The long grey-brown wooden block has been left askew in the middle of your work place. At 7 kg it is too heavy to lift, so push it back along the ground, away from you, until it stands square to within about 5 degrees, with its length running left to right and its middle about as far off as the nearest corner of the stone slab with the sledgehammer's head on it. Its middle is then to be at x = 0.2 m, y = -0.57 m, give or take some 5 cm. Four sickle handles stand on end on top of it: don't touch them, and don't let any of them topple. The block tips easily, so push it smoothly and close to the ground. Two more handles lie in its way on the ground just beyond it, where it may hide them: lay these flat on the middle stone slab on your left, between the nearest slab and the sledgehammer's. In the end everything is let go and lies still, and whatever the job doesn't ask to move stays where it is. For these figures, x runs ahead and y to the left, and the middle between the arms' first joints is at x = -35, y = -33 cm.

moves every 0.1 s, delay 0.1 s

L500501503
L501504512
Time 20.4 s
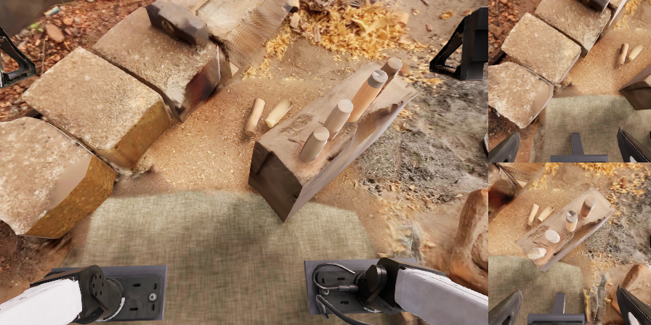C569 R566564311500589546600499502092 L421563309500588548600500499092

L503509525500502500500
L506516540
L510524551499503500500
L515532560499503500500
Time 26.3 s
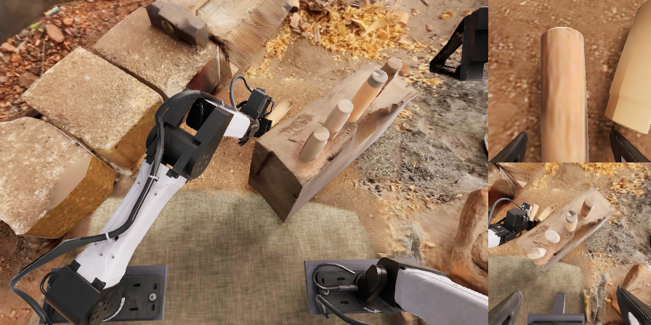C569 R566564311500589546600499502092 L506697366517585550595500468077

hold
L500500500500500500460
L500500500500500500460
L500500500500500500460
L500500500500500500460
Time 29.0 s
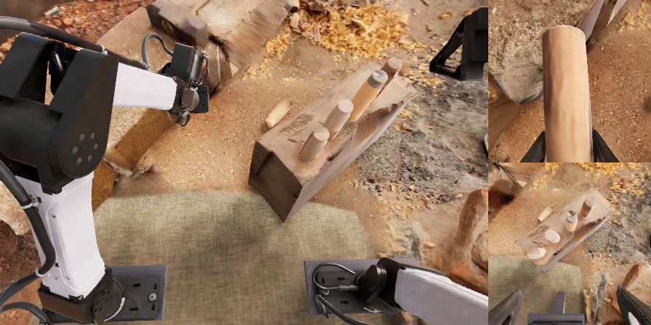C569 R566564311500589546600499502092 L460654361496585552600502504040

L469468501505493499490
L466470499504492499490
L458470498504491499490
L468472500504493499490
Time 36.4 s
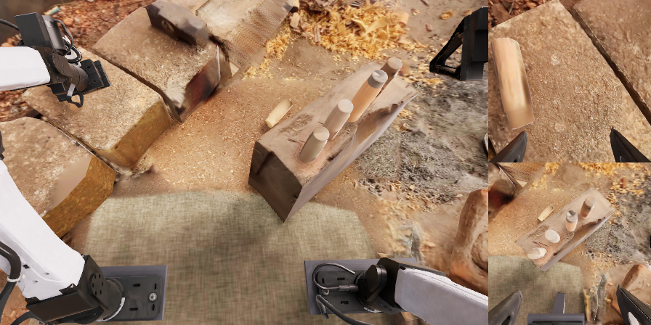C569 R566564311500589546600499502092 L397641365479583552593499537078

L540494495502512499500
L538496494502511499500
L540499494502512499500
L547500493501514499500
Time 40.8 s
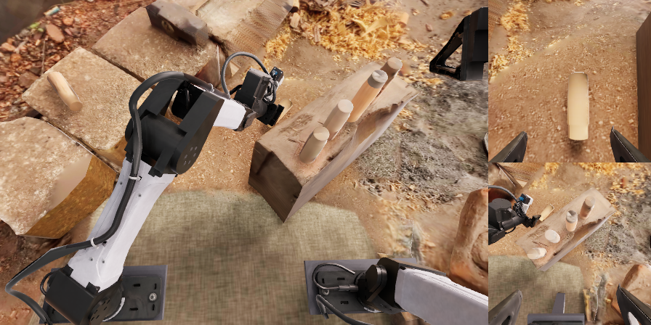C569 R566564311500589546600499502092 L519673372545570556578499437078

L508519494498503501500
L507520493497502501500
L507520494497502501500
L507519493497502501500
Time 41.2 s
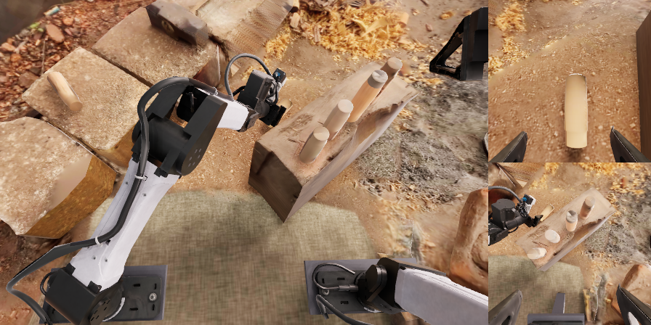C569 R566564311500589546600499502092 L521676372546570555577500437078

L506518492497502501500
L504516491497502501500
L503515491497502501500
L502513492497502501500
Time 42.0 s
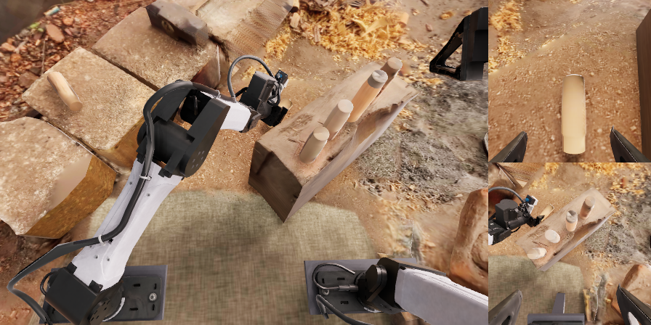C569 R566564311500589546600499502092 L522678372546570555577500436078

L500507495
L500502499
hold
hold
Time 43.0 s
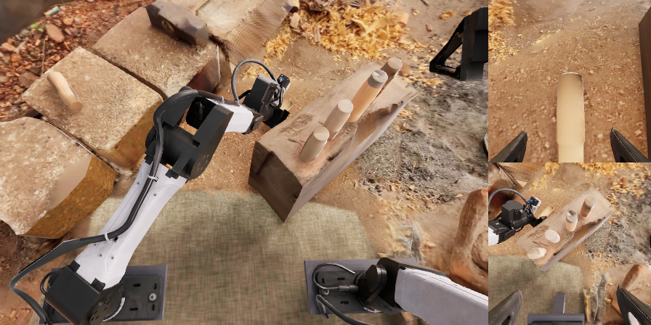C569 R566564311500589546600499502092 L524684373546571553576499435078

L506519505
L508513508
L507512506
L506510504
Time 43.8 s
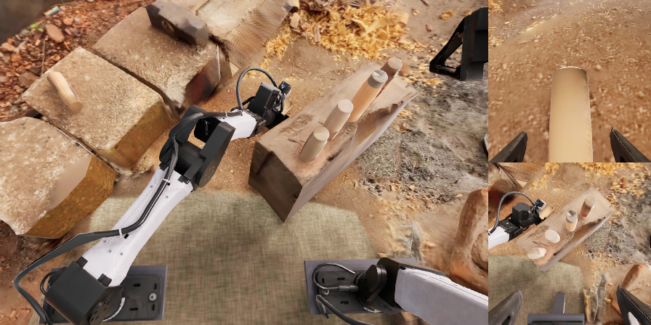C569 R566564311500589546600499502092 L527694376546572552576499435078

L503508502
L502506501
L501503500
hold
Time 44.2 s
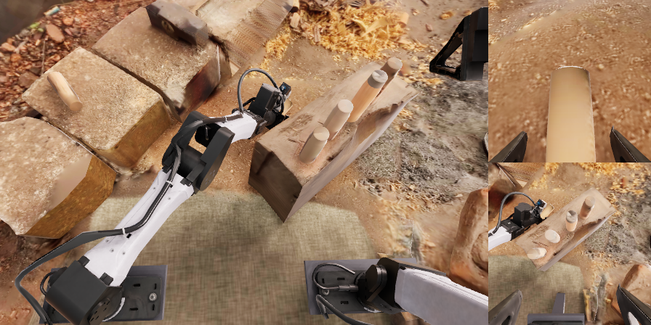C569 R566564311500589546600499502092 L528697377546572552576499435078

hold
hold
L501500500500499500460
L501499500500499500460
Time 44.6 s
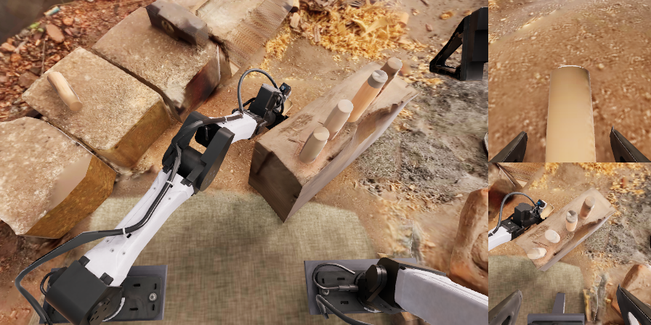C569 R566564311500589546600499502092 L528697377546572552576499435067

L500500500500499500460
L499501500500499501460
L499501500500499501461
L499501500500500501461
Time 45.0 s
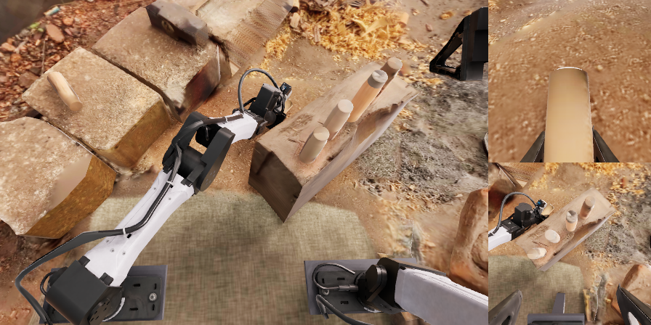C569 R566564311500589546600499502092 L528697377546572552576498435040

hold
L495488500500500500490
L491475500
L477458498499496500490
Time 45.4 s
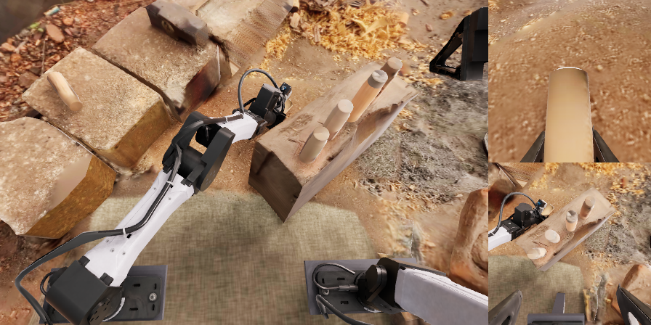C569 R566564311500589546600499502092 L528697376546572552576498435040

L466441501500494499490
L457429507503491498490
L469434518506492496490
L465432519506491496490
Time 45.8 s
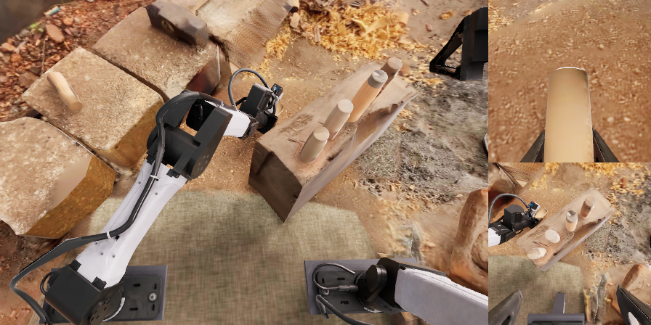C569 R566564311500589546600499502092 L518689370542576550579497438040

L458437511505490497490
L447437505504488498490
L448438509506488497490
L452441511506489497490
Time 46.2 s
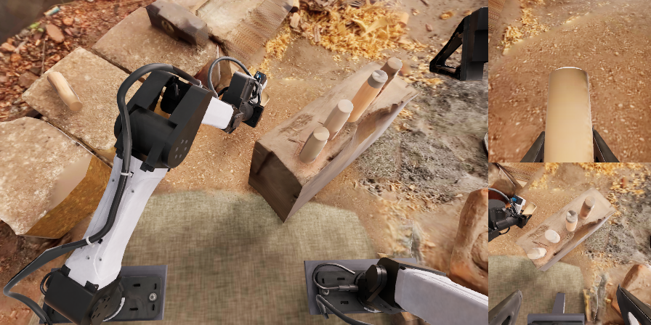C569 R566564311500589546600499502092 L505677370537575554584497446040

L457447508506490498490
L470459506505493498490
L470461505505493498490
L465460504505492498490
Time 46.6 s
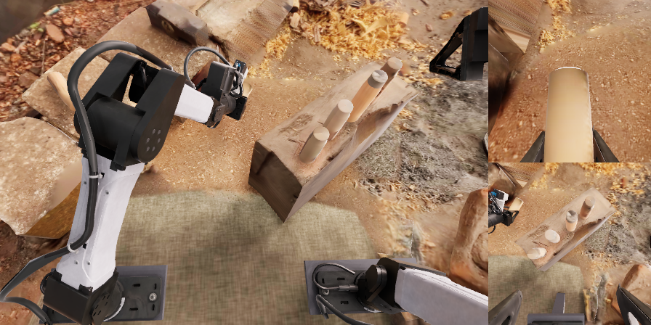C569 R566564311500589546600499502092 L493668371533575558589497454040

L457456504505491499490
L466458508506492498490
L466458508507492498490
L463461503506492499490
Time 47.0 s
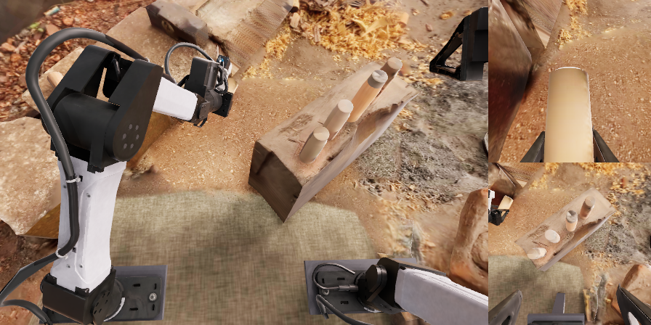C569 R566564311500589546600499502092 L482663370528575560592497461040

L456461501505491499490
L465463504505492499490
L464463504506492499490
L462466501505492499490
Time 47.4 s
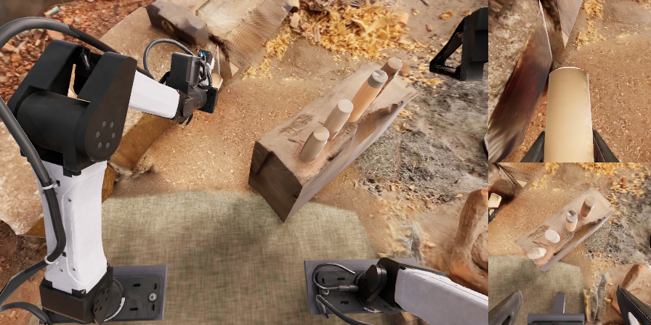C569 R566564311500589546600499502092 L472658370523574563595498468040

L456466498504491499490
L464468501505493499490
L464468500505493499490
L461471498504493500490
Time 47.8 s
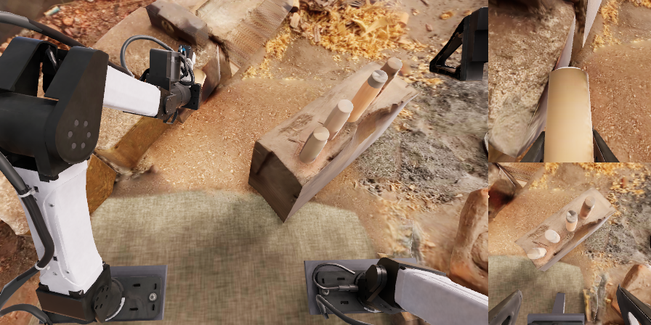C569 R566564311500589546600499502092 L461654370518574565597498475040

L455471496504492500490
L464472498504493500490
L464473497504494500490
L462475495504493500490
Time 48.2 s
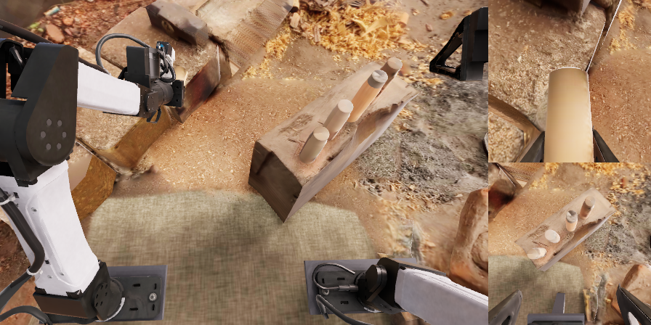C569 R566564311500589546600499502092 L449651369513573567599498484040

L455476493503492500490
L464477496504494501490
L464478496504494501490
L462479494504494501490
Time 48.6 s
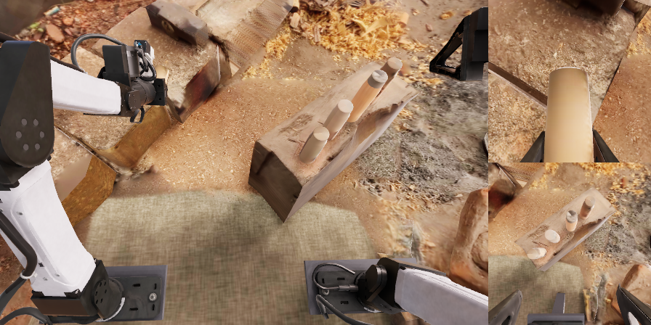C569 R566564311500589546600499502092 L437649368507574567600498493040

L456479493504494501490
L464479495504495501490
L466481496504496501490
L464484495504496501490
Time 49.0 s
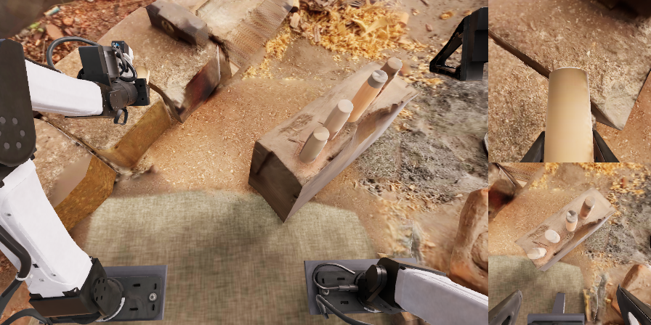C569 R566564311500589546600499502092 L425648367500574568600498502040

L459486494504495501490
L466487494504496501490
L469493495503496501490
L472499495503497501490
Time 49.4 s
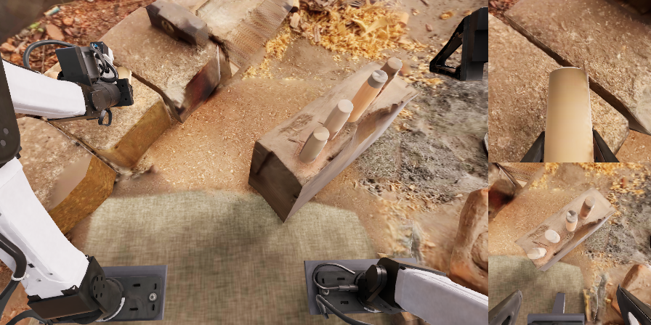C569 R566564311500589546600499502092 L413648366495573568600499509040

L472503495503497500490
L475507493
L482513492500499500490
L488512495
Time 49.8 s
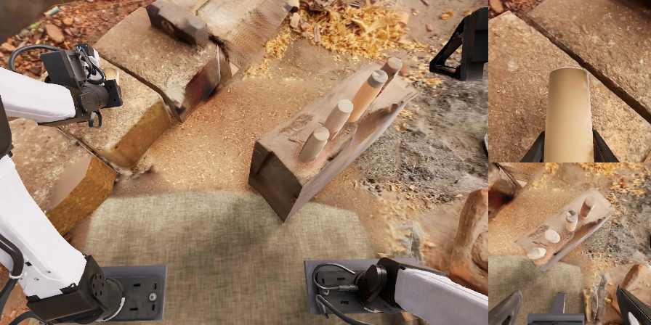C569 R566564311500589546600499502092 L405649366491572569599499514040

L491511495500501500490
L491509495
L491505497
L493503499
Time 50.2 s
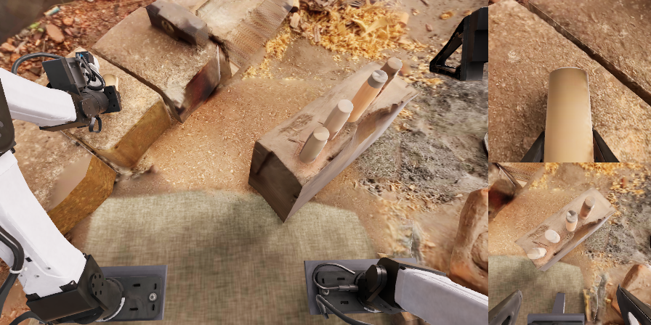C569 R566564311500589546600499502092 L403654365491573568599499515040

L494503499502501501490
L495503500
L495503499
L495501499
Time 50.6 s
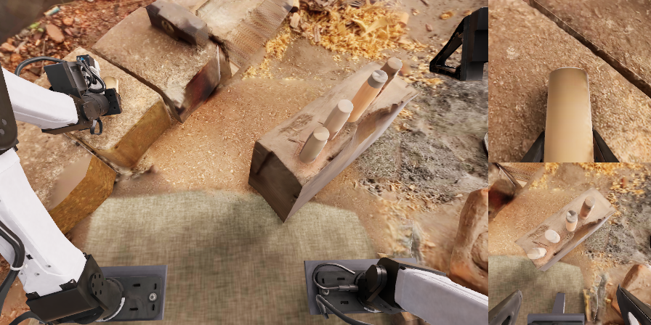C569 R566564311500589546600499502092 L402656365490573568599499515040

L495500498
L495500498
L495500498
L495500498
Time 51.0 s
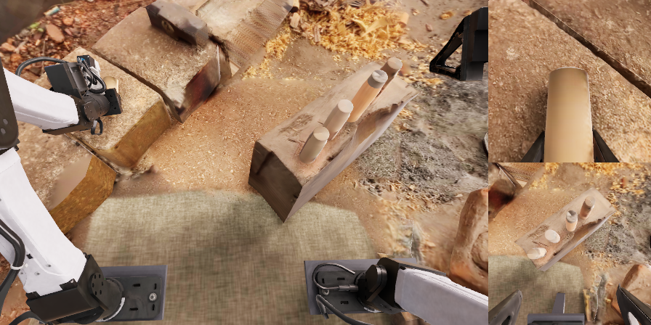C569 R566564311500589546600499502092 L402657365490572569599499515040

L496500498
L498500497
L500500498
L502500498
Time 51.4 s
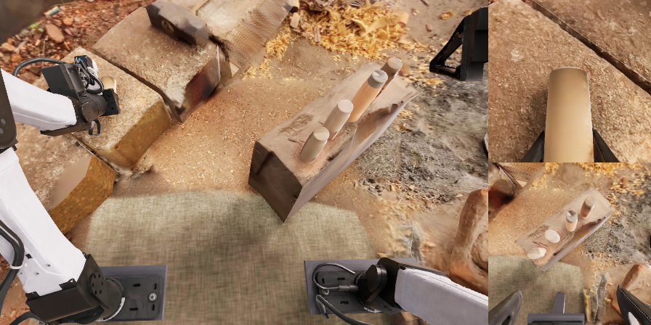C569 R566564311500589546600499502092 L401656365490571569599499515040

L502501497
L502500498
hold
hold
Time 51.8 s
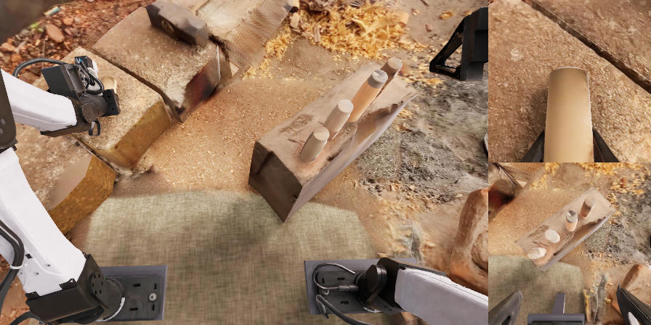C569 R566564311500589546600499502092 L401657365490571569599499514040

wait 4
R500500500500500500460 L501500499500500499531
R500500500500500500460 L501500499500500499531
R500500500500500500460 L501499499500500499525
R500500500500500500460 L499496503
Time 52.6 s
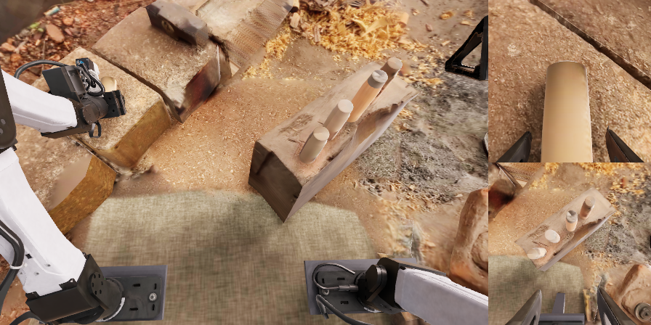C569 R566564311500589546600499502046 L402658364491572569599499514069

R500500500500500500460 L498496503
R500500500500500500480 L498496503
L498496503
L498496503
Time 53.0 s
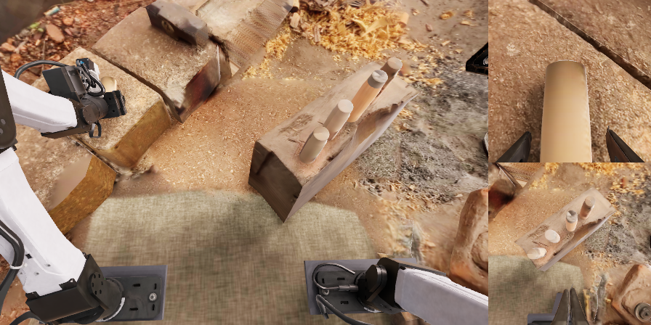C569 R566564311500589546600499502000 L402658364492572569599499514069

L498496503
R500509499501498501500 L502482500
R500518499503497501500 L506469496501500501500
R499525497503495502500 L516461491502502502500
R498525494504494503500 L523464485502503503500
R498524494505493503500 L531476478500505502500
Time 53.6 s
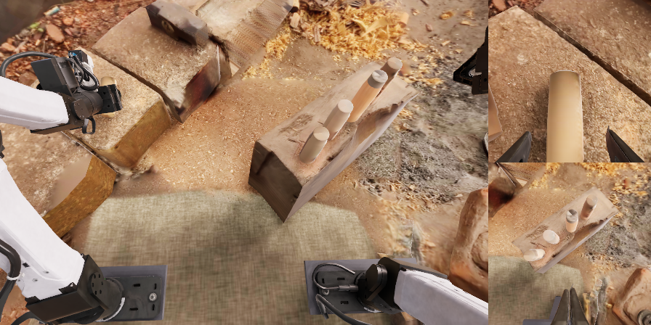C569 R567571312498588548600500505000 L403648362492571570599499513069

R497517495504494503500 L525489481498503502500
R497518495504494503500 L524493479498503502500
R498521496505493503500 L527494476499504502500
R499527495505493503500 L533493472499505502500
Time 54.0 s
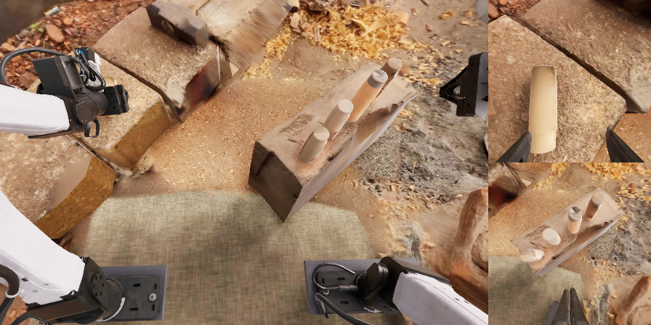C569 R567578311494586552600501510000 L412642356496571570600499507069

R497520496504493503500 L525493480500504502500
R497520495504493503500 L525494481501503503500
R498521496505492503500 L527497477500503503500
R498526495505492504500 L533498472500505502500
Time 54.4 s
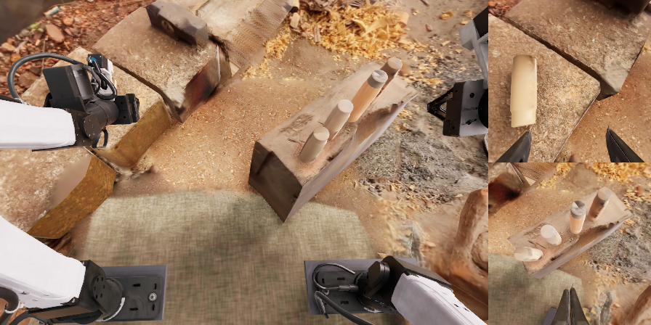C569 R568586310490583554599503515000 L422640349500571570600500501069

R497520496504492503500 L524497480501503502500
R496520496505492503500 L523499479501503502500
R497521497507492503500 L526501476500503502500
R498526496506491504500 L532502471500504502500
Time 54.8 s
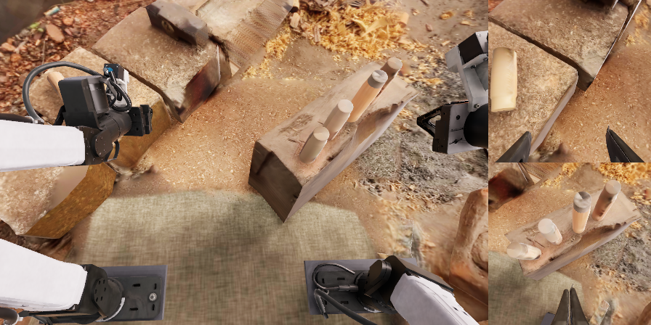C569 R569595309485581556598504521000 L432638341504571570600501494069

R497519496505492504500 L523501479501503501500
R496519497505492504500 L522502479501502501500
R496522498506491504500 L524504476501503502500
R496528496506491504500 L530505471501504502500
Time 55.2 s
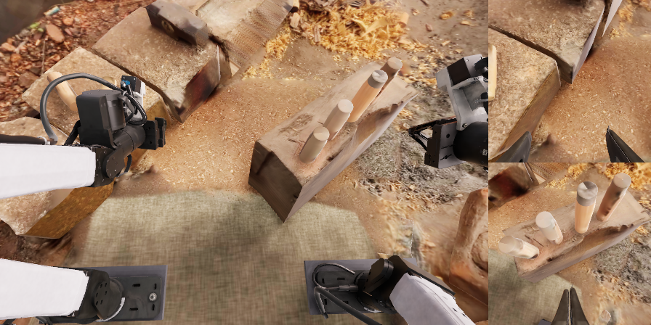C569 R570602308480578559596505527000 L442638334508570571599501487069

R496522496505492504500 L521505478500502502500
R495523496504492504500 L520506478500502501500
R496524498506491504500 L522507476501502501500
R496529496506491505500 L528508471501504501500
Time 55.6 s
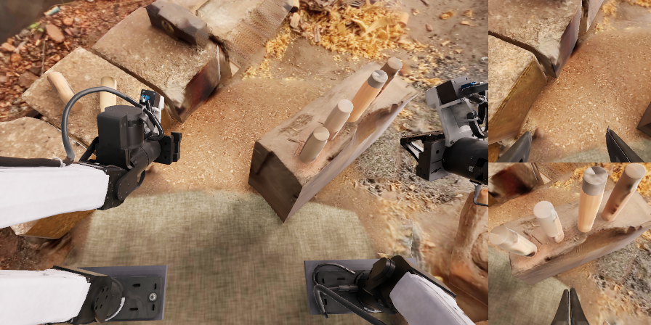C569 R571610307475575562594505533000 L451639326513570571598502480069

R495523496504492505500 L519507477
R494521496505492505500 L518507478501501501500
R495523497506492504500 L521508477502502501500
R494529495506491505500 L526511472501504501500
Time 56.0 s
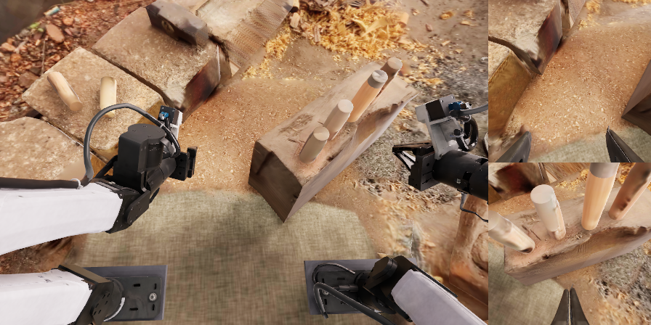C569 R571619306469571563592505539000 L461640319519568570596502472069

R493522496505492505500 L516510477
R492521496506492505500 L515513477500501502500
R493521497507492504500 L518514475501502502500
R492527495506492505500 L522519470500503502500
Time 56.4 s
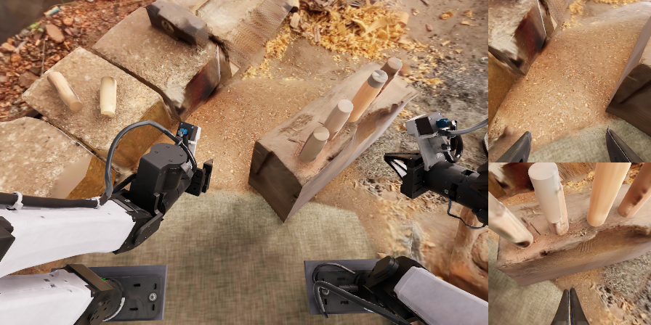C569 R571627306463568564589506546000 L471641312526566571594501465069

R492520495505493505500 L512519476499501503500
R492520495506493505500 L511519477500500503500
R493522497507493504500 L515519475501501503500
R491527495507492505500 L519522470500503503500
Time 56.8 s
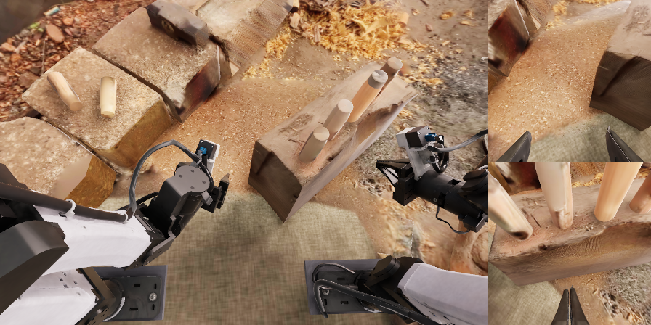C569 R571636305458564564586505552000 L481644304532564570591501458069

R490519495506494505500 L509518478500500503500
R490518495506494505500 L509518480501500503500
R491520496507494505500 L513519478502501502500
R490526495507493505500 L518523474502503503500
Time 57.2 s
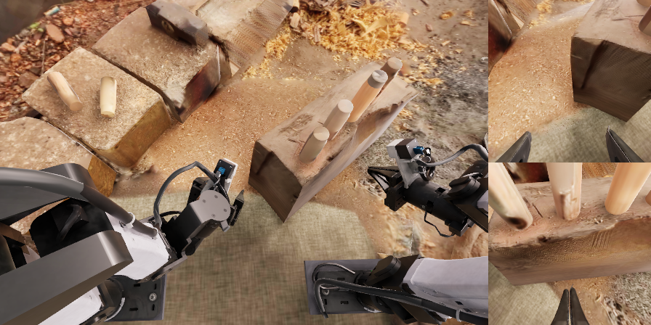C569 R570644304452560564582505557000 L489648296537564568587501451069

R491518496506495505500 L512518482502501502500
R490517496506495504500 L515515486503501501500
R491518498507495504500 L521515485504502499500
R490524497507495505500 L526520480504504499500
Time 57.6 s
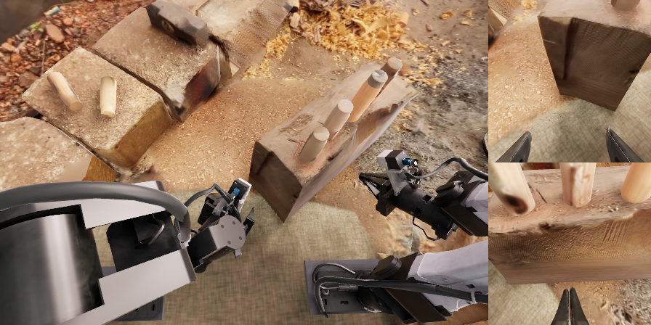C569 R568653303447556563578504562000 L496654288542563565583502445069

R493516499506496504500 L517517485503502500500
R495515501507496503500 L516518487503501501500
R497517504508497502500 L520519486504502499500
R494523502507497503500 L526524482505504499500
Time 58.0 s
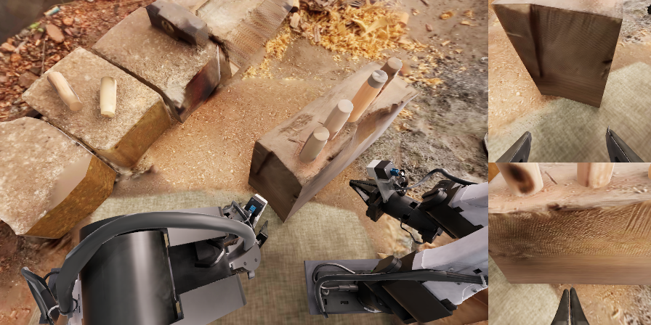C569 R565661302442553562575504566000 L504659281548561563579501439069

R494516501505497503500 L516520487504503500500
R493515501505498503500 L515522490504503500500
R494515503506498502500 L517523492504502499500
R492516501504498504500 L518526490504504500500
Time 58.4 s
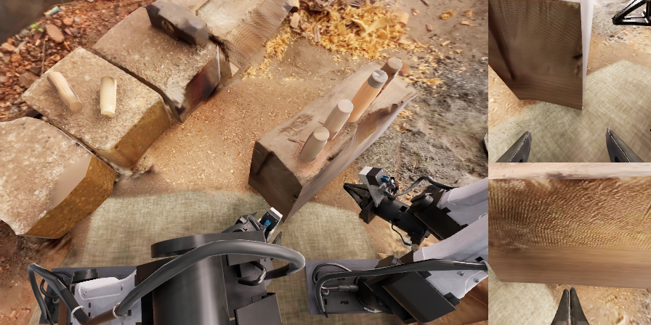C569 R564668302441550563573501568000 L513665276554558561575500434069

R491513500503498504500 L514523491504503500500
R493507502504499503500 L507517494504502501500
R493506502503499503500 L504516497504501502500
R492505501502499504500 L504515500504501502500
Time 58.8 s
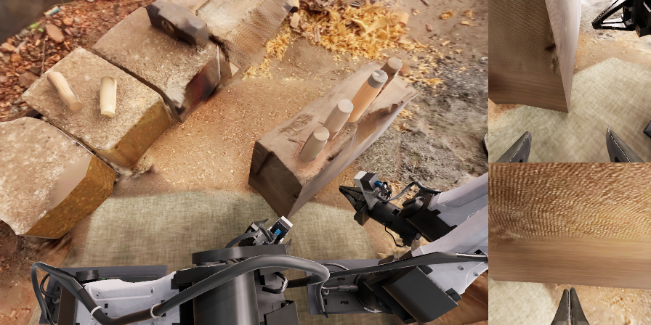C569 R563674301441549564573500568000 L520670273559555559572498431069

R491505500501499504500 L504515501504501502500
R492504501501499504500 L502514501504501502500
R492503501501500504500 L500514501504501502500
R493503501501500505500 L500514501503501502500
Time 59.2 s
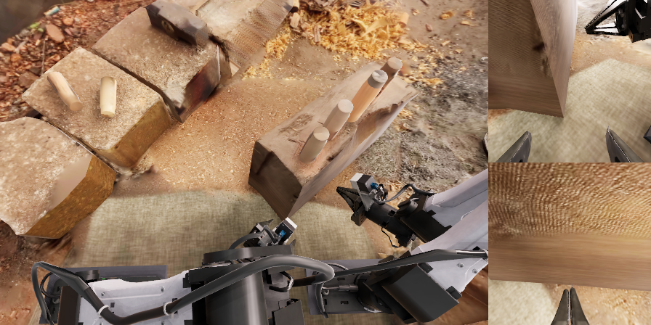C569 R562676302440549564572498569000 L523673274560553559571498430069

R492502500500500505500 L499515500503501503500
R492502500500500505500 L500514500503501502500
R493501500500500505500 L499512500502501502500
R493500499500500505500 L496510500502501503500
